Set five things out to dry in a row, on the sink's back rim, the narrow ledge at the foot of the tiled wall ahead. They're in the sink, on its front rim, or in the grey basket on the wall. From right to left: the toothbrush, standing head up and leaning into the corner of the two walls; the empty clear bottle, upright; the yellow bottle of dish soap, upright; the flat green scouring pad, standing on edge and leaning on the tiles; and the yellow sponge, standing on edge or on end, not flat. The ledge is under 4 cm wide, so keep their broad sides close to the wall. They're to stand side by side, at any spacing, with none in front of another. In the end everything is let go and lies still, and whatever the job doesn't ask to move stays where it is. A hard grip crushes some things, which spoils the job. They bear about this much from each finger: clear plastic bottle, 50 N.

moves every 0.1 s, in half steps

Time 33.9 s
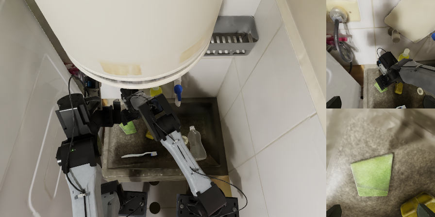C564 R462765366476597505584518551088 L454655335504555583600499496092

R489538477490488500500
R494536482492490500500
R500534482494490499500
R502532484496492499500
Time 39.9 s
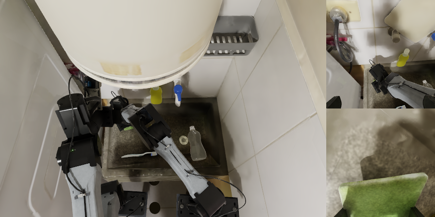C564 R455777368485595528586498550064 L454655335504555583600499496092

R495444569554522498500
R497438567554522498500
R498434565553522500500
R500428564555520502500
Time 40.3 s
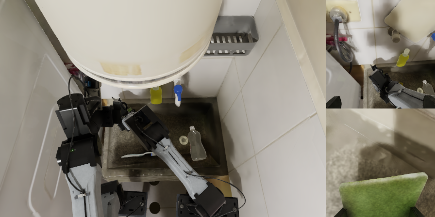C564 R456777373490585552590486541064 L454655335504555583600499496092

R505426561555520502500
R510426556555520502500
R512426554555520502500
R516428547553518502500
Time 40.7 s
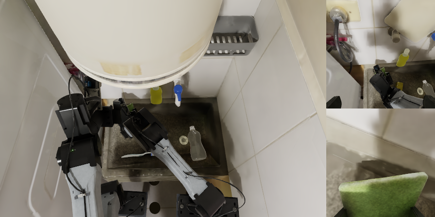C564 R458771379492567574594480528064 L454655335504555583600499496092

R524434540551518501500
R533444534549516499500
R541456528546516496500
R554476524543516493500
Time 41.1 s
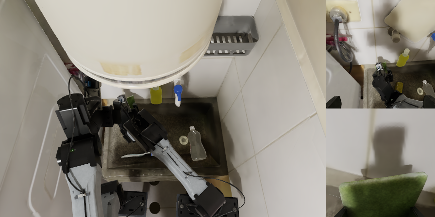C564 R459759386494541591597481515064 L454655335504555583600499496092

R564496518535516491500
R555508512523514489500
R553506518519512490500
R545494529519512496500
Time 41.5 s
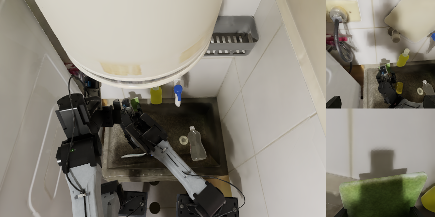C564 R465761386498529596597478508064 L454655335504555583600499496092

R538488533519510498500
R531486534516508500500
R526484530516508500500
R524486530516508502500
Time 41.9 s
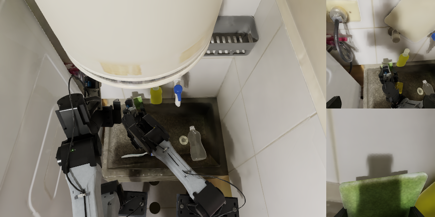C564 R468761388500522598597478505064 L454655335504555583600499496092

R524488528514506501500
R525488526512506501500
R521488523510506500500
R514486522508504500500
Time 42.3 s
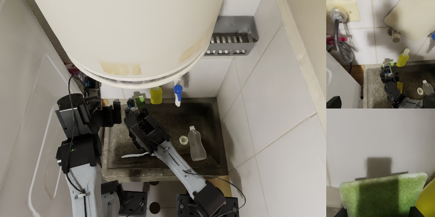C564 R470761389502519598597478503064 L454655335504555583600499496092

R510484519508504500500
R510484519508504502500
R510484519508504502500
R510486519506504501500
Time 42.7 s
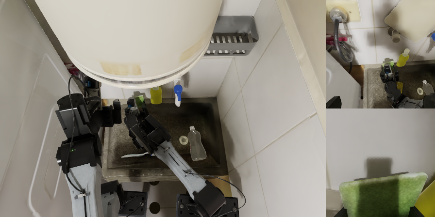C564 R470760390502517598598478502064 L454655335504555583600499496092

R509490514
R506494508
R503496503
hold
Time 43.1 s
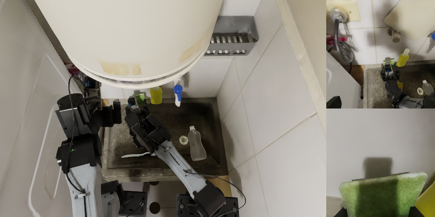C564 R471759392503516599598478501064 L454655335504555583600499496092

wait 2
R499506512502502498500
R497508522505502497500
R500510520
R503516515499500494500
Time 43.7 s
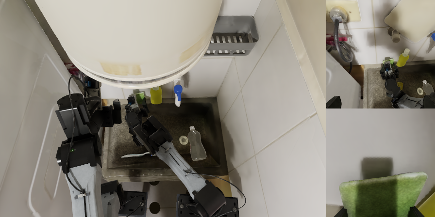C564 R471760395504513599597478499064 L454655335504555583600499496092

R501516515499500494500
R499516514501500494500
R498518510
R499520506
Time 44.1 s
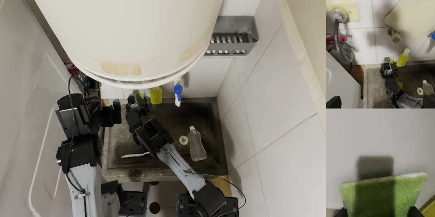C564 R471762397505511599597476498064 L454655335504555583600499496092

R499514504
R499508506
R498504508
R496502507
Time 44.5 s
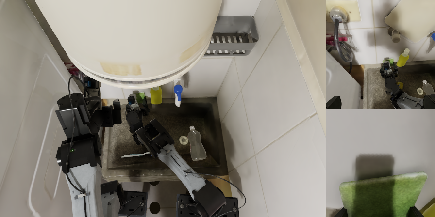C564 R471763397505511599597475498064 L454655335504555583600499496092

R497504503
R498504502
R498506500
R498506500
